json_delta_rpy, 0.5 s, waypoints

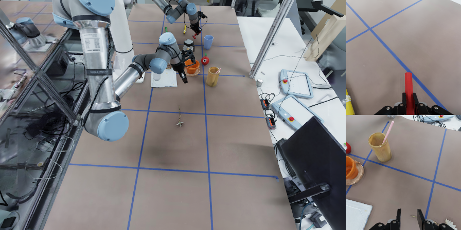R 441 -305 223, 33 11 -94, 31 -95 0, 35. L 557 503 55, 26 36 -89, 76 -65 -5, 16. Camera 410 -1123 1006, -3 57 -82, 100 5 0

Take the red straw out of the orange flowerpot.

{"right": {"rotation": {"roll": 0.1, "pitch": 0.0, "yaw": 0.0}, "grip": 0.40}, "left": {"position": {"x": 1.4, "y": -0.7, "z": -25.7}, "rotation": {"roll": 0.0, "pitch": -0.1, "yaw": 0.1}, "grip": 0.00}}
